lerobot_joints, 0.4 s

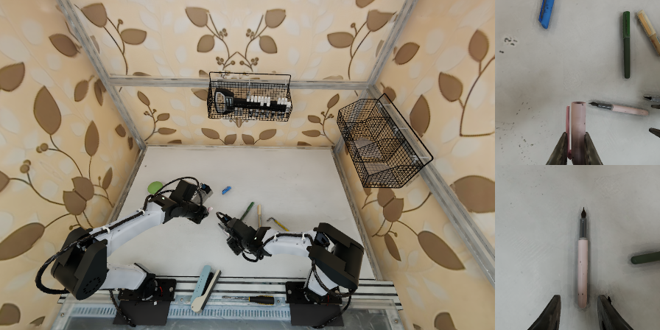R joints 62 90 41 -9 7 13, 186 -2 41, 36 42 -83, 73 -68 -2, 37. L joints -28 79 48 -31 12 -1, 270 123 95, 31 -40 -86, -54 -82 19, 17. Camera -122 -59 902, 63 0 -77, 2 -100 1
{"right_j1.pos": 61.6, "right_j2.pos": 89.7, "right_j3.pos": 41.4, "right_j4.pos": -9.0, "right_j5.pos": 7.5, "right_j6.pos": 13.0, "right_grip.pos": 40, "left_j1.pos": -28.2, "left_j2.pos": 79.0, "left_j3.pos": 48.0, "left_j4.pos": -30.5, "left_j5.pos": 11.8, "left_j6.pos": -0.7, "left_grip.pos": 18}

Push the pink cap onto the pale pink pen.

{"right_j1.pos": 61.7, "right_j2.pos": 89.9, "right_j3.pos": 41.7, "right_j4.pos": -8.4, "right_j5.pos": 9.2, "right_j6.pos": 13.2, "right_grip.pos": 39, "left_j1.pos": -28.2, "left_j2.pos": 79.4, "left_j3.pos": 48.9, "left_j4.pos": -30.6, "left_j5.pos": 11.8, "left_j6.pos": -0.5, "left_grip.pos": 0}
